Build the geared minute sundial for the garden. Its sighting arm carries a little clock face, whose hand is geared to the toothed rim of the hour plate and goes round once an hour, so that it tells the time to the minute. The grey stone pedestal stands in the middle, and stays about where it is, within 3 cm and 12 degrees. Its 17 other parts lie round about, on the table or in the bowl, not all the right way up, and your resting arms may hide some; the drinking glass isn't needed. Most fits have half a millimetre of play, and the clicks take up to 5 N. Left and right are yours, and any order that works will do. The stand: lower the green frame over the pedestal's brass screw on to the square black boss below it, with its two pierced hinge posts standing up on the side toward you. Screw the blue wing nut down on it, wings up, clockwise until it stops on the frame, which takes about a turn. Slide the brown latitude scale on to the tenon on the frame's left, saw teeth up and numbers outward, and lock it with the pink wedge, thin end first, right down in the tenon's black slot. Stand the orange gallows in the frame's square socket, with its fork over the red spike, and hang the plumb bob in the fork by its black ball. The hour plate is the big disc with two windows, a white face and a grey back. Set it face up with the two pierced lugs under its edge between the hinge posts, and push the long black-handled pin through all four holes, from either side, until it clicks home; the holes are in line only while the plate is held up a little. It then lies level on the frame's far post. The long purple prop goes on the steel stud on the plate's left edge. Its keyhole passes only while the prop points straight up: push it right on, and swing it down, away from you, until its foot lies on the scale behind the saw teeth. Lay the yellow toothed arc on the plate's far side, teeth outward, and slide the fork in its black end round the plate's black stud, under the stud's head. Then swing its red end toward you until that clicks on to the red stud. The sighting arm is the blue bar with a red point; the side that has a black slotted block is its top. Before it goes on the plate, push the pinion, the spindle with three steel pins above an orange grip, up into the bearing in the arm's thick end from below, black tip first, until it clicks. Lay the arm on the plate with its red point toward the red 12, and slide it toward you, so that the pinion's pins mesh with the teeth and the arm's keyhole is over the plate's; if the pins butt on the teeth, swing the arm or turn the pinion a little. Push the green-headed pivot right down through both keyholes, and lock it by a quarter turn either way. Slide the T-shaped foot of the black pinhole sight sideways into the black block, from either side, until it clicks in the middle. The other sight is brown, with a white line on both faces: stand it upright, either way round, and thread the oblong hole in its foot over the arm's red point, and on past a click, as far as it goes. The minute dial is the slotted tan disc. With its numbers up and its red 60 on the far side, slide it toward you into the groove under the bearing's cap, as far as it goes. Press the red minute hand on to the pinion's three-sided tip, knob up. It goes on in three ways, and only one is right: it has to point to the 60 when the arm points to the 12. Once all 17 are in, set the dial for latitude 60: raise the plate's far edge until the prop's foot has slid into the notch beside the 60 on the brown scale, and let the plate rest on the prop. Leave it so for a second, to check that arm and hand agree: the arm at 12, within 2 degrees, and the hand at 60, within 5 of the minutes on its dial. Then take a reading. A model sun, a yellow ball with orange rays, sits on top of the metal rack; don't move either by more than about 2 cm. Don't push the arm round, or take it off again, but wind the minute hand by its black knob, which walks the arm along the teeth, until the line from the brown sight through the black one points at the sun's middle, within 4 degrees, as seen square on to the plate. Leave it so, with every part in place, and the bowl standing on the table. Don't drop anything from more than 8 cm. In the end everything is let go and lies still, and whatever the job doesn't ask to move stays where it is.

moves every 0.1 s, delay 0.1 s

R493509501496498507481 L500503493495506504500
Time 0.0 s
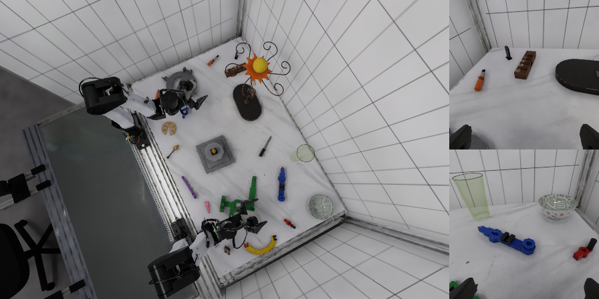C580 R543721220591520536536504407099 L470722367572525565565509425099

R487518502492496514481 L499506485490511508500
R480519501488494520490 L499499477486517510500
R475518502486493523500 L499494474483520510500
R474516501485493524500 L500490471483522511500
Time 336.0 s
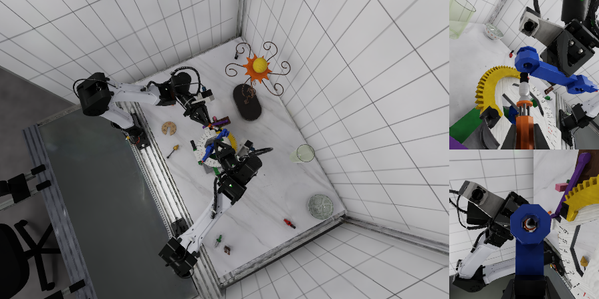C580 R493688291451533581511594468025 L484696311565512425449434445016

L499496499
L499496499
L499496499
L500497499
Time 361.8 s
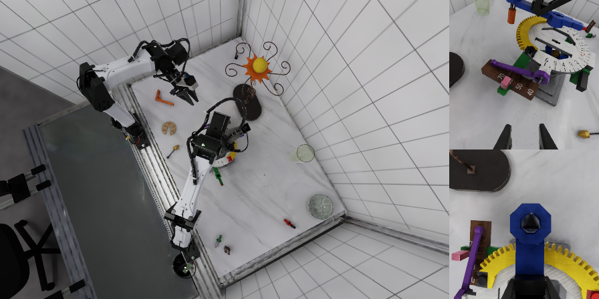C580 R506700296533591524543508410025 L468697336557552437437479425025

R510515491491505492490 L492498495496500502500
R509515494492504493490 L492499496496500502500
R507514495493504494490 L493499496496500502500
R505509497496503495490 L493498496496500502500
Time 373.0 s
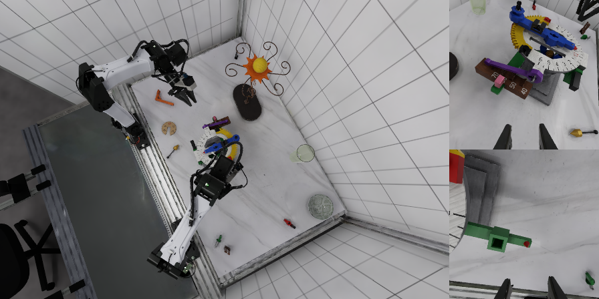C580 R498704248512599501565493425034 L466696335556551435437476426025

R492516457491487512500
R494511467494490510500
R494511468494490510500
R493513465494489511500
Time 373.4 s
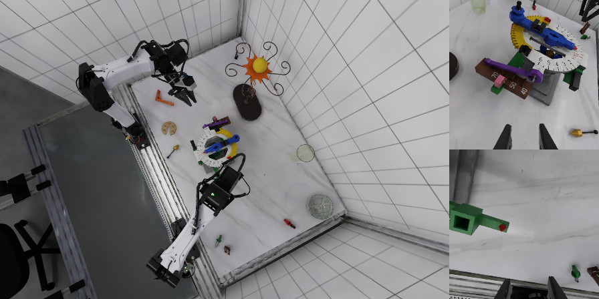C580 R499707237506600495571492430034 L466696335556551435437476426025

R492516457492488512500
R493512467494490510500
R493511468493489509500
R495513465492489509500
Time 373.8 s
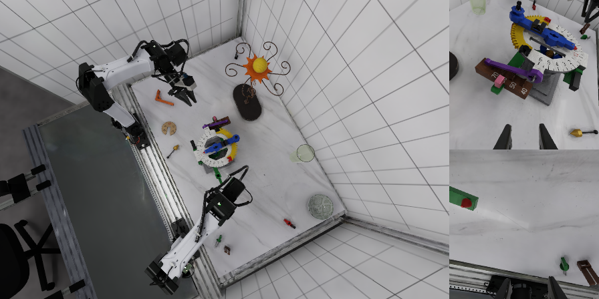C580 R499711227500599490576493435034 L466696335556551435437476426025

R496516456490488510500
R498512463492490508500
R498513465492489508500
R499516463493488509500
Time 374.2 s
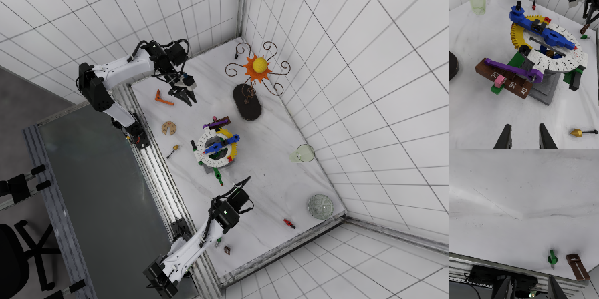C580 R500715216496598482580492441034 L466696335556551435437476426025

R500520459492488509500
R501521457493489509500
R500521460493489509500
R499519463494489509500
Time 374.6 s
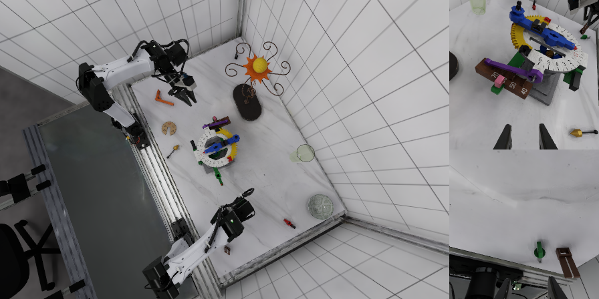C580 R501722202491596474584493447034 L466696335556551435437476426025

R498515473495490508500
R496514479496492508500
R495514483497494508500
R493515483497496508500
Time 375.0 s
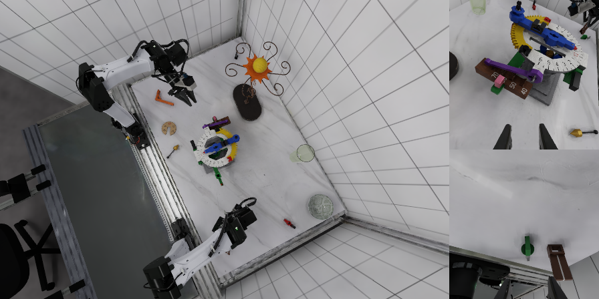C580 R502726195489594469587494452034 L466696335556551435437476426025

R493514485498497508500
R493513488498497508500
R493512490498498508500
R492509493498498508500
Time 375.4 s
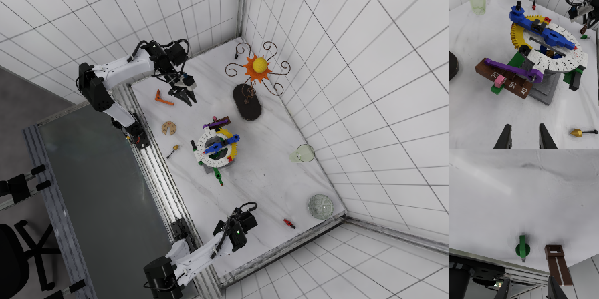C580 R502729191488594468588495453034 L466696335556551435437476426025

R491510494498499508500
R489511495498499508500
R488512495498500508500
R488512495498500508500
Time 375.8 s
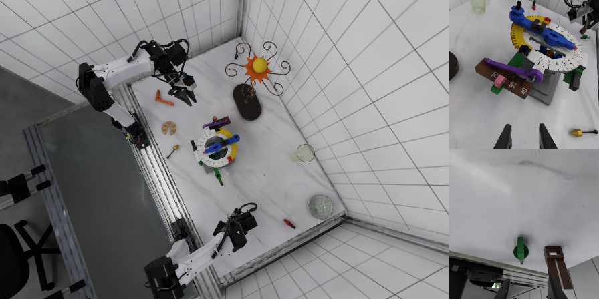C580 R501730190488593467588495453034 L466696335556551435437476426025

R489510495499500507500
R490508496499500507500
R490506496499500507500
R491504497499500507500
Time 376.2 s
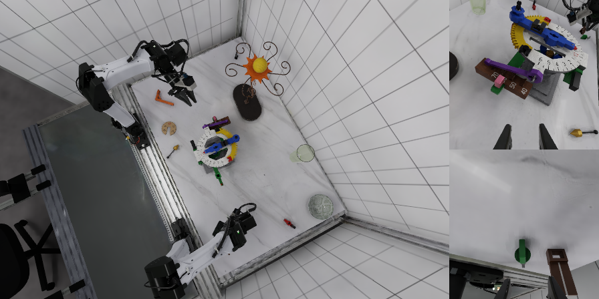C580 R501732190487593466588495453034 L466696335556551435437476426025

R490504497499499507500
R490504497499500507500
R490504497499500507500
R490504497499500507500
R490504497499499507500
R490504497499499507500
R491504497499500507500
R491504497499500507500
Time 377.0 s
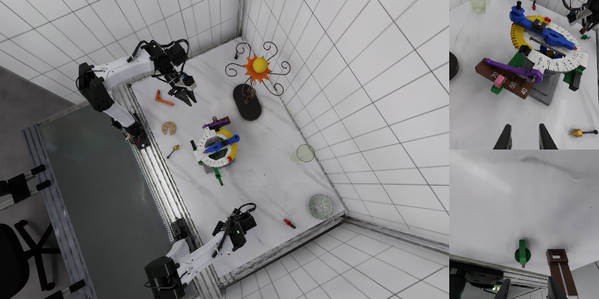C580 R501732190487593466588495453034 L466696335556551435437476426025

R491503497499500507500
R491503498499499506500
R492503498499499506500
R492503498499499506500
R492502498499499506500
R491503498499499506500
R492502498499499506500
R492502498499499506500
R492502498499499506500
R492502498499499506500
R492503498499499506500
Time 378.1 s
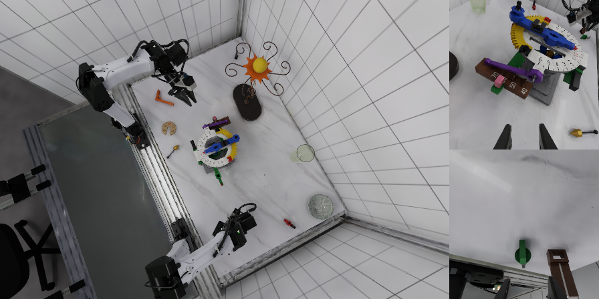C580 R501732190486593466588496453034 L466696335556551435437476426025

R492502498499499506500
R493501498500500505500
R493500498500500504500
R494500499500500503500
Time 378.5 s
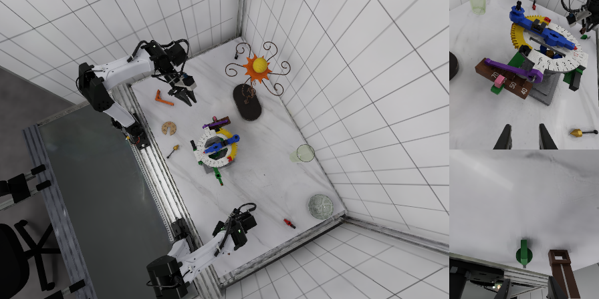C580 R500733189485593465588497453034 L466696335556551435437476426025

R494500499500500503500
R494500499500500503500
R495506499501499503500
R497512499501498502500
R497518496
R499520495
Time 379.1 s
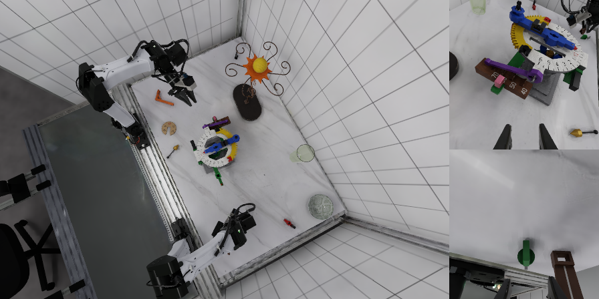C580 R499735189483592465589499454034 L466696335556551435437476426025

R500518495
R502515496500499499500
R502512497
R500511497
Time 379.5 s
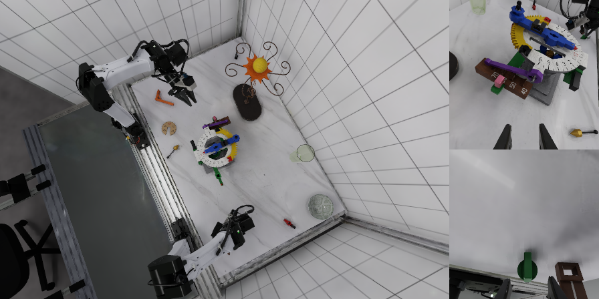C580 R498740187483592465589499454034 L466696335556551435437476426025

R498510496500500500500
R498508496
R498507496500501501500
R497506497
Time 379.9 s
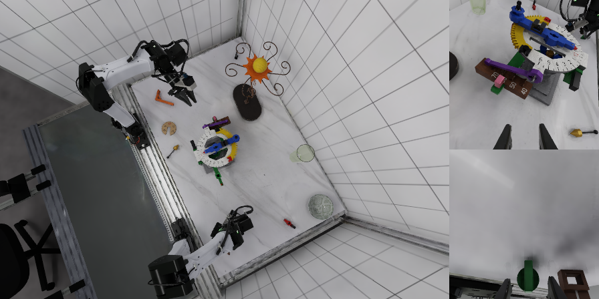C580 R497742186483592465589499454034 L466696335556551435437476426025

R497505498
R498503499
R500502499
hold
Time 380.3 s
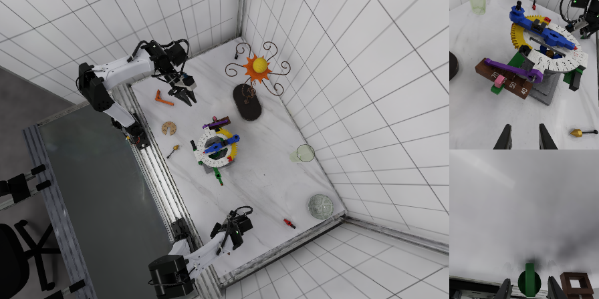C580 R497743185483592465589499454034 L466696335556551435437476426025

hold
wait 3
R499501500500500501466
R499501500500500501466
R499500500500501501488
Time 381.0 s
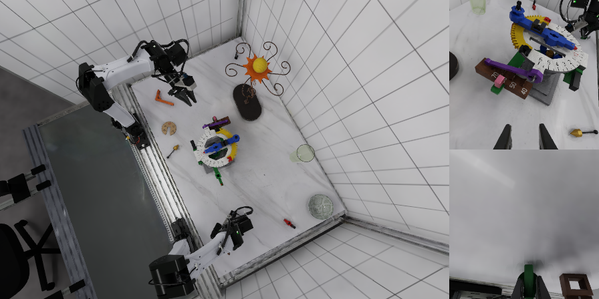C580 R497743185482592465589499454008 L466696335556551435437476426025

R499500500500501501493
R499500500500500501493
R499500500500500501493
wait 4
R496484500500502501493
R493467500501502502493
R493457519507506497493
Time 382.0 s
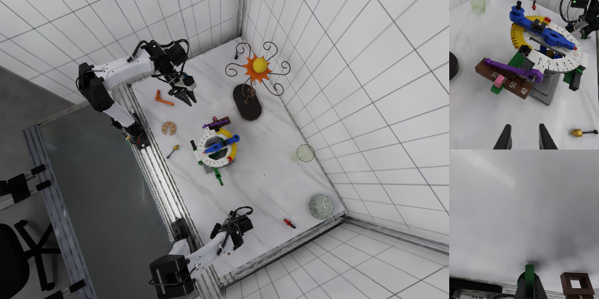C580 R496741185480591464589501454008 L466696335556551435437476426025

R493452538513510490493
R492455552516513486493
R491458557518514485493
R493461556518516484493
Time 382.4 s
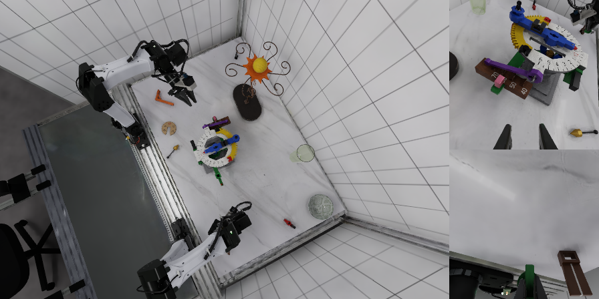C580 R497728198492597477586495450008 L466696335556551435437476426025

R496462556519517483493
R499462557520517482493
R502461558521517481493
R505460557522517480493
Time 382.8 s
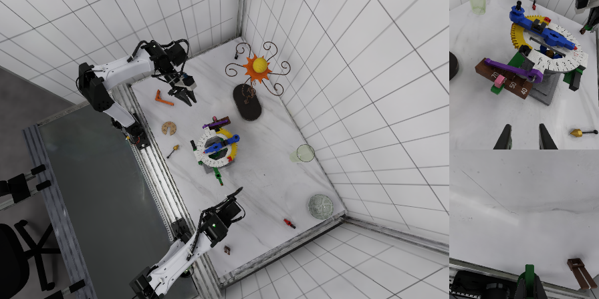C580 R495718214507599492580489441008 L466696335556551435437476426025

R508458558523517478493
R509461555522517479493
R510463553521516480493
R511467547519515482493
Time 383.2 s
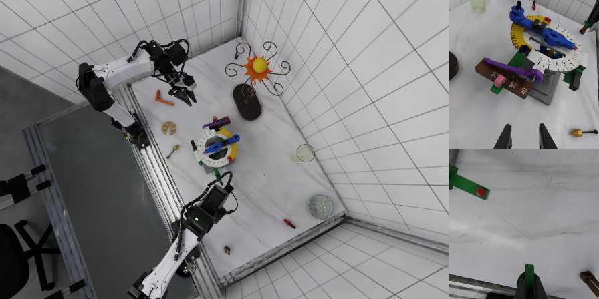C580 R494709230523597506573487432008 L466696335556551435437476426025

R510464551521515482493
R510461556522515480493
R508456562525515479493
R508453564527516478493
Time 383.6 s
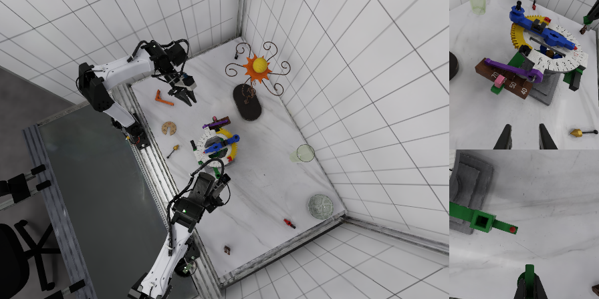C580 R493702244538591516565485426008 L466696335556551435437476426025

R509454559527516479493
R509456554526515481493
R509459545524514483493
R508459544524513484493
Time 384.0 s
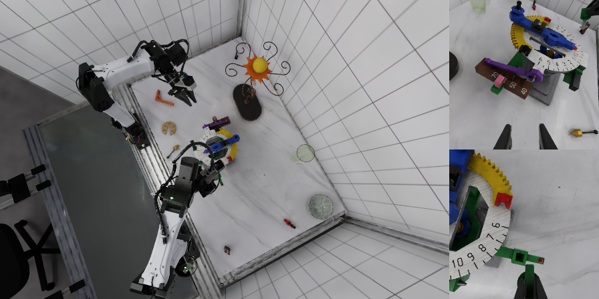C580 R493694259554580525557487418008 L466696335556551435437476426025

R506458546524512484493
R505459543523511485493
R504459545524511485493
R503458545524511485493
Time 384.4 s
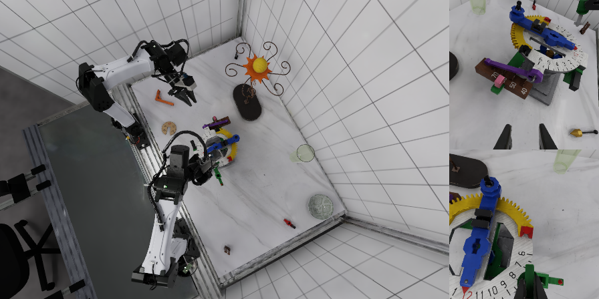C580 R493689271565570530550491414008 L466696335556551435437476426025

R502460542524510486493
R501465542523509487493
R500469538521508488493
R500472533519507491493
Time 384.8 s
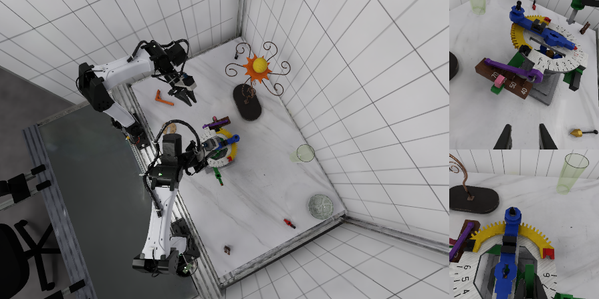C580 R492685284574557534545495411008 L466696335556551435437476426025

R500481522515506494493
R501488512512504496493
R500491507510503497493
R500493505509503498493
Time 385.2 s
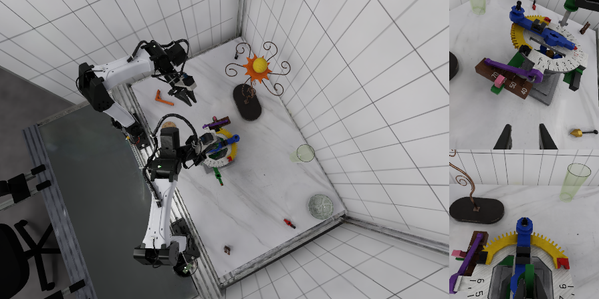C580 R492686287576555535543496410008 L466696335556551435437476426025

R500495505508503498493
R500494506509503497493
R500495506508503497493
R500496506508503497493
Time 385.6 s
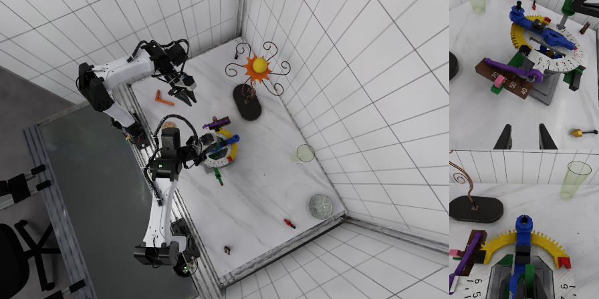C580 R492688286577555534543495410008 L466696335556551435437476426025

R500495507508502498493
R499497506507502498493
R499495506508502498493
R499493507508502498493
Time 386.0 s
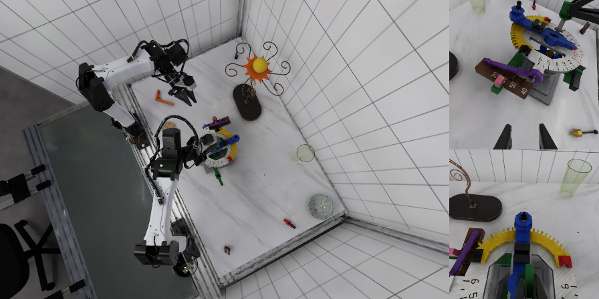C580 R492690286577555533543494410008 L466696335556551435437476426025

R499491507508502498493
R499490507508502498493
R499490506508502498493
R499490506508502498493
R499490506508502498493
R499490506508502498493
R499490506508502498493
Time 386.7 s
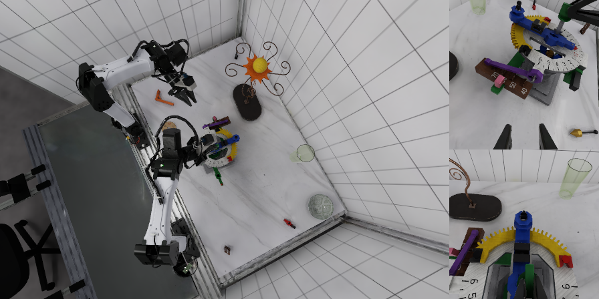C580 R492690287577554533543495410008 L466696335556551435437476426025

R500490505507502498493
R500492503505502499493
R501494502503501499493
R500496501
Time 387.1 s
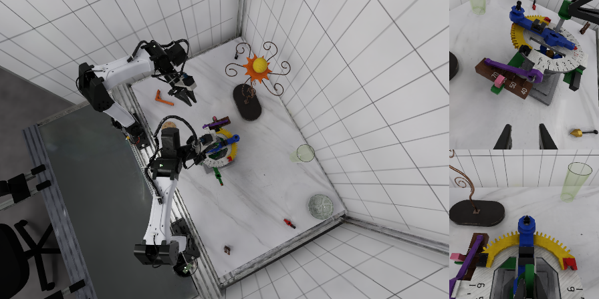C580 R492689288578552535541499409008 L466696335556551435437476426025

R500496501
R500497501
R500497500
R500497500
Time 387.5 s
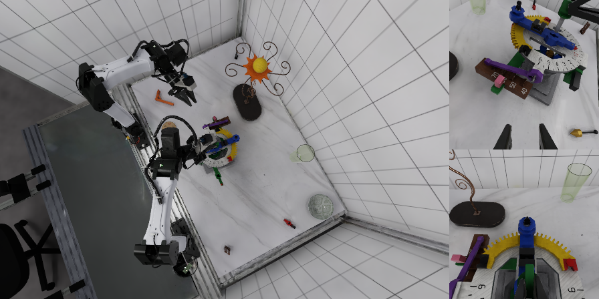C580 R492688288579551535541499409008 L466696335556551435437476426025

R500497500
R500497500
R500497500
R500497500
R500497500
R500497500
R500497500
R500498500
R500498500
R499500501502500499493
R498502501502501498493
R498504501
R499503500500500500493
R500502500
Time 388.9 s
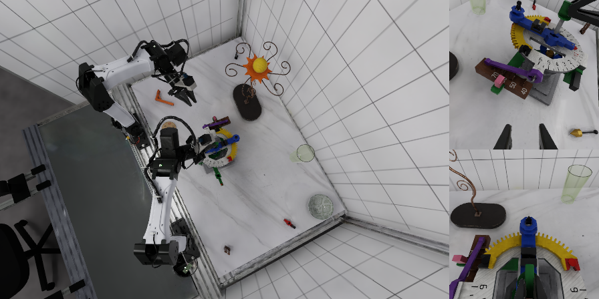C580 R491689289579549536541500409008 L466696335556551435437476426025

R501502499
R501502499
R501502499
R501502499
R501502499
R501502499
R500502500
R499502500
R499502500
hold
R500502500
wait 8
R500503500
R501505499500501499493
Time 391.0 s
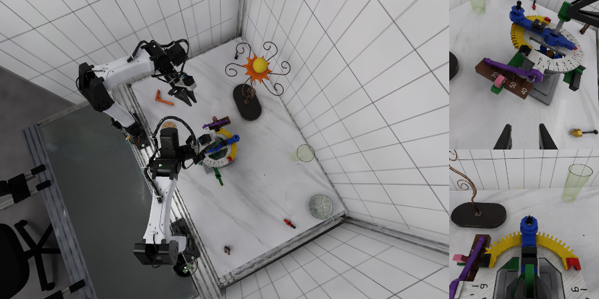C580 R491690289579550536541500409008 L466696335556551435437476426025

R501505499
R501502500
R501500501
R501501500
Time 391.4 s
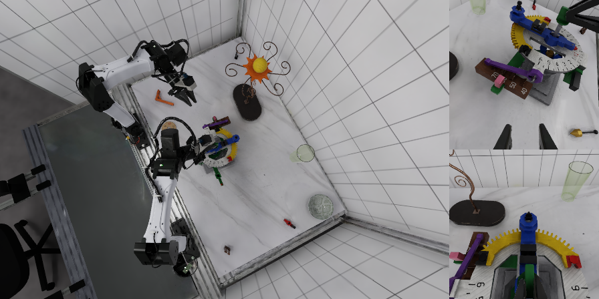C580 R491692288579550535541499409008 L466696335556551435437476426025

R501502500
R501502500
R501503501
R502504501
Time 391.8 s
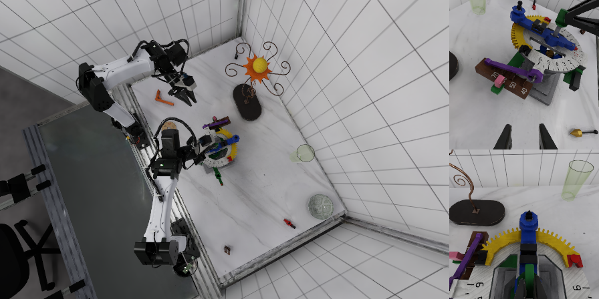C580 R491693288579550535541499409008 L466696335556551435437476426025

R502505501
R502506501502501500493
R501506501
R501507501
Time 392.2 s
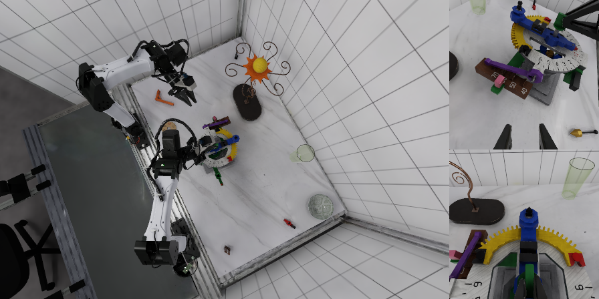C580 R491695288579550535541499409008 L466696335556551435437476426025

R501506502
R501506502
R500508501
R500510501
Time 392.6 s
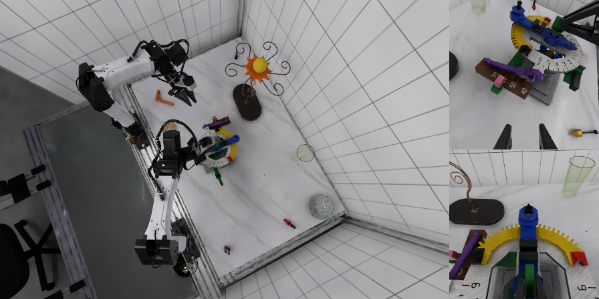C580 R491697288580549535540500408008 L466696335556551435437476426025

R500510501
R500508501499499500493
R500507501
R500507501
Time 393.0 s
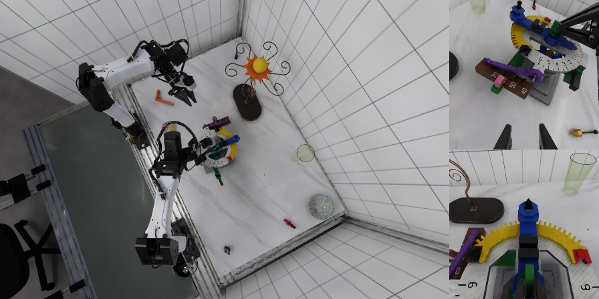C580 R491699288580549535540501408008 L466696335556551435437476426025

R499508500497499500493
R499510499496499501493
R498512499495498501493
R498514498494498502493
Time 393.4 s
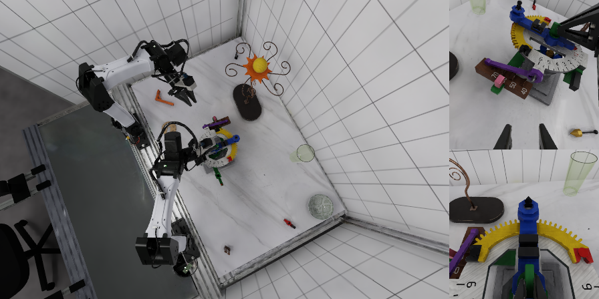C580 R491700288580549535540501408008 L466696335556551435437476426025

R497517497493498502493
R496520497492497503493
R496523496490497503493
R495525495490497504493
R494528495488496504493
R494531494487496505493
R494533493486496505493
R493535492485496505493
R493538491484496506493
R500500500500500500493
R500500500
R499502499
R499503500
R498501503499498500493
R497499506500496500493
R497495508501488500493
R498491509502480500493
R496490509502473500493
R495489509502469500493
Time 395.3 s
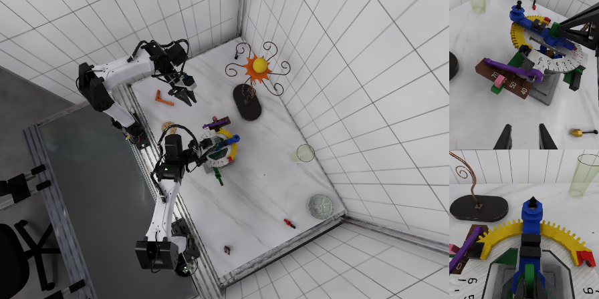C580 R492700288575549545551502414008 L466696335556551435437476426025

R493490509501467498493
R491490509501466497493
R489488509502466496493
R488485509503465495493
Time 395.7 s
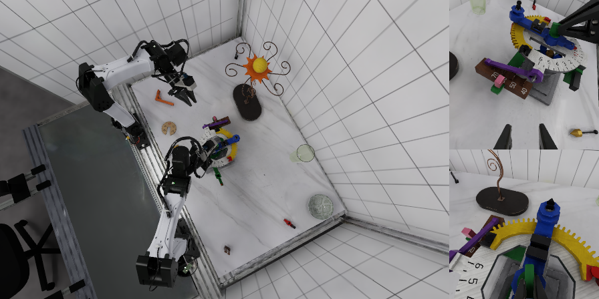C580 R492699288559549564572503431008 L466696335556551435437476426025

R488482509504465494493
R487478508505465494493
R486478507506464494493
R485478506506464494493
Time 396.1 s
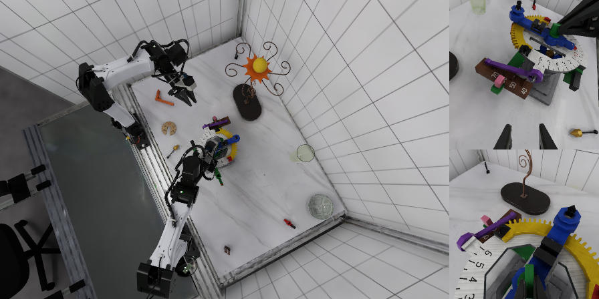C580 R492699288539549578589502454008 L466696335556551435437476426025

R485479506506464494493
R485480506505463494493
R485481504505463495493
R485482504505463495493
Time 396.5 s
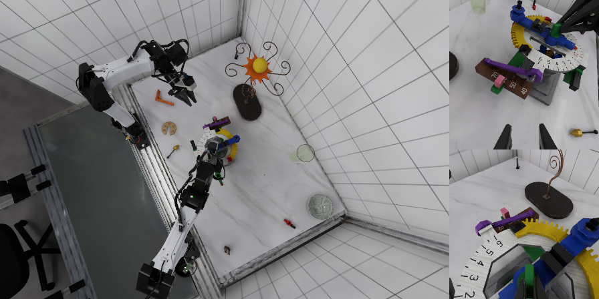C580 R492699287517549586598501480008 L466696335556551435437476426025

R484483503505463496493
R484484501505464497493
R486484502505470497493
R489483502505477497493
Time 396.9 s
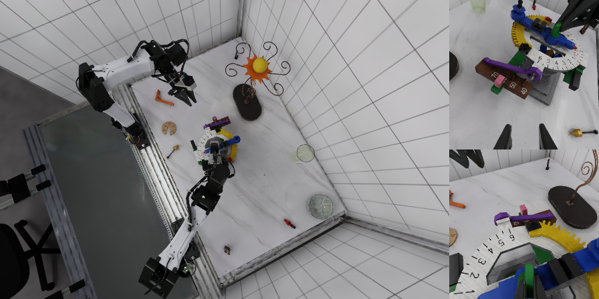C580 R492699288493549587600501507008 L466696335556551435437476426025

R492483503505482497493
R495482503505485497493
R497482504505487497493
R497482503505489498493
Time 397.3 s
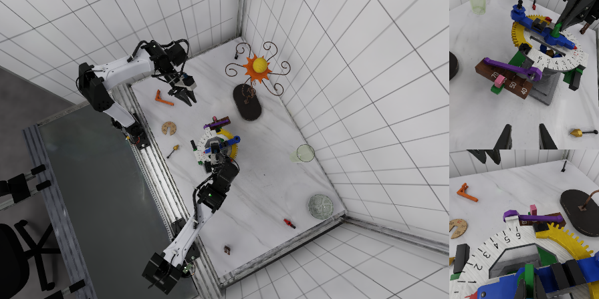C580 R492699288484549586598500518008 L466696335556551435437476426025

R497482503506492498493
R497482503506493498493
R497482503506494498493
R497482504506494498493
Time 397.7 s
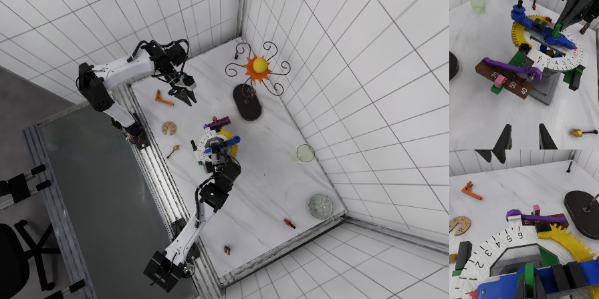C580 R492699288482549585598500521008 L466696335556551435437476426025

R497482504506495498493
R497482504506495498493
R497482504506495498493
R497482504506495498493
R497482504506495498493
R497482504506495498493
R497482504505496498493
